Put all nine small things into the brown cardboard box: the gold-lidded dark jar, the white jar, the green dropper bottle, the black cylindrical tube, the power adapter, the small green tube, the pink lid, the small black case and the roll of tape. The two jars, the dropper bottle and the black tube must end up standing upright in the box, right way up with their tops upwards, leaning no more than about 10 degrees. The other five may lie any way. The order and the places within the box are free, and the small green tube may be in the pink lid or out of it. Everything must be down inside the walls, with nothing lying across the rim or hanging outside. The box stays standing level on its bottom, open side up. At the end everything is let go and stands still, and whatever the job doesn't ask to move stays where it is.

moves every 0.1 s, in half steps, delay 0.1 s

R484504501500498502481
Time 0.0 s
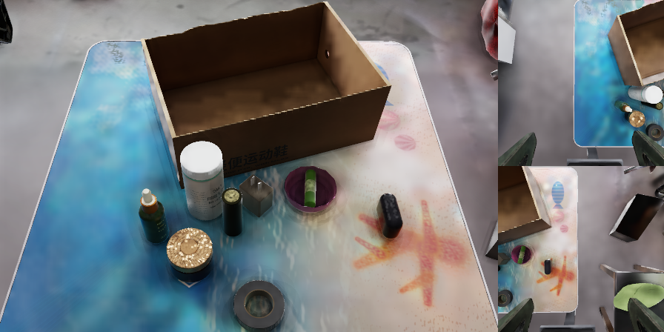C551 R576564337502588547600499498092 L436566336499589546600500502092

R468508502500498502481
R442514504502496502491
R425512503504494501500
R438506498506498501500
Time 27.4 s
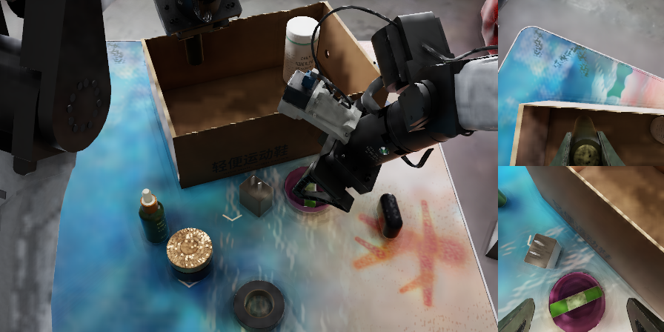C551 R520626349444578527543499590090 L479610397480584551591497541024

R501536494 L496584491487500505490
R501532494 L495586487485500505490
R501530494 L495586487483500506490
R501534494 L495588487485500505490
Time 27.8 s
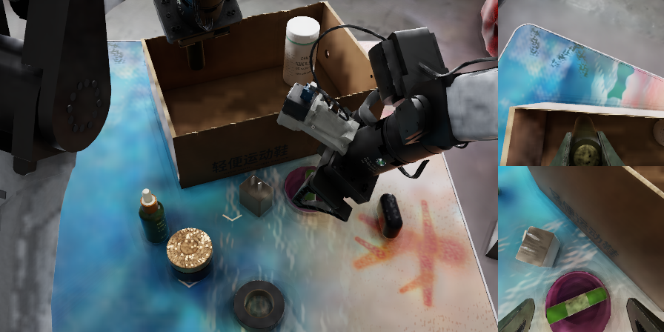C551 R520629349444578527543499590090 L479612398480583551591497541024

R501534494 L496592489485500505490
R501530494494500499500 L495592485483500506490
R501528494 L495588485483500506490
R499526496 L495588485483502506490
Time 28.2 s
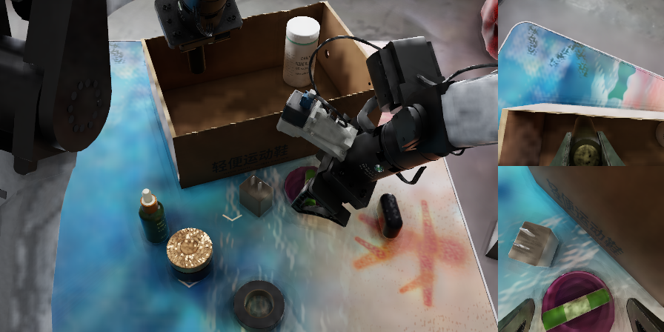C551 R520632349444578527543499590090 L479614398480583552591496541024

R499524494 L495586485483500506490
R501520494 L495582485483500506490
R501516494 L495580485483500506490
R499516494 L495578485483500506490
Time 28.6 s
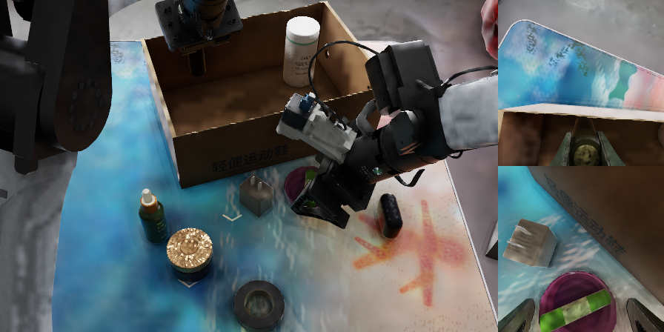C551 R520633349444579527543500590090 L479615398480583552591496541024

R499516494 L495578485483500506490
R501516494 L495576485483500506490
R501512494 L495566487485500505490
R500506498 L496538491493500504490
L500510498
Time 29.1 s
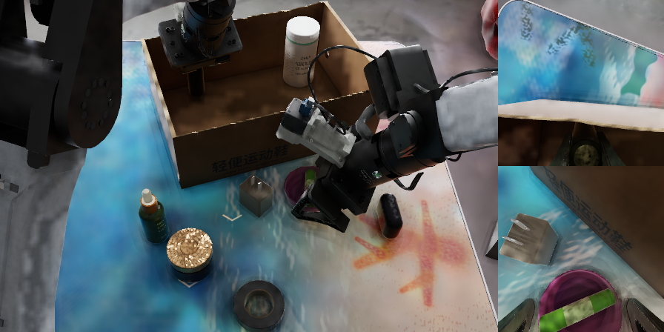C551 R520635348445579526543501590090 L479625396478587545591502541024

L500496502
L500494502
L500494500
L500494500
L500494500
L500494500
L500494500
L500494500
L500494500
L500494500
L500494500
L500496500
L500494500
L500496500
L500496500
L500496500
R500498500502500500462 L500496500500500500520
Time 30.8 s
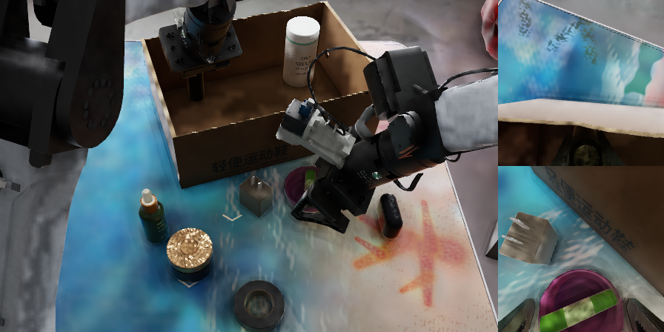C551 R520635348445579525543502590090 L479626396478586545591502541024

R500500502502500500462 L500496500500500500520
R500500500500500500483 L500496500500502500515
R500500498500500498484 L502496500
R500500500500500498484 L502496500
